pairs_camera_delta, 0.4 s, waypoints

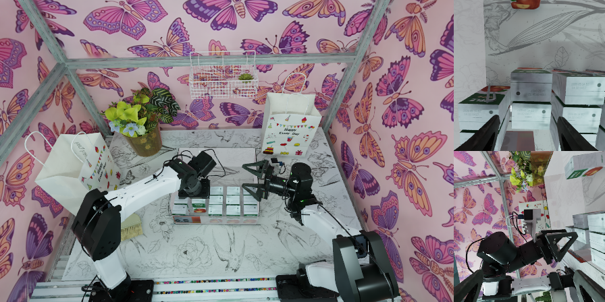R 64 87 806, -93 -23 30, 3 75 66, 92. L -113 158 897, 2 37 93, 100 -1 -2, 63. Camera 919, -1 -62 -78

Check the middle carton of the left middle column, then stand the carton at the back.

L: position x=+6 y=+11 z=-2 rotation rx=-1.4 ry=+1.2 rz=-2.2 grip=+1
